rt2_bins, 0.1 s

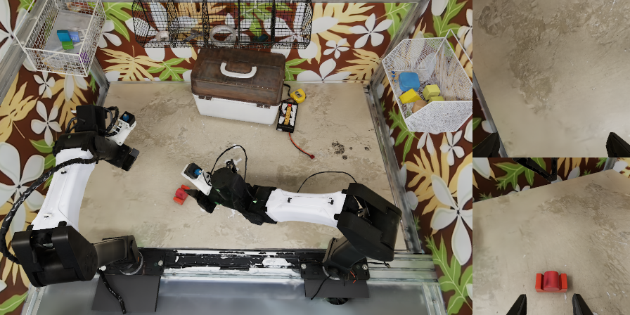R 190 116 163, 38 81 -44, 91 -42 0, 39. L 296 344 176, 44 5 -90, -40 -88 -25, 84. Camera -134 -34 925, 48 3 -87, 2 -100 -2

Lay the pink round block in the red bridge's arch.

0 128 128 128 127 127 128 152 128 128 128 128 128 128 30
